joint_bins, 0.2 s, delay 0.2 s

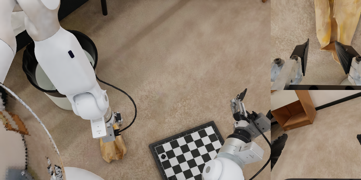R joints -49 75 -2 82 42 3 15, 669 -69 315, 96 23 -16, 16 -92 -37, 101. L joints -24 -52 126 -103 -13 27 6, 332 251 90, 20 -2 -98, -80 58 -18, 42. Camera 122 -76 1142, 32 32 -89, 71 -70 0

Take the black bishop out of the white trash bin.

128 128 128 128 128 128 128 255 128 128 127 128 127 127 128 106
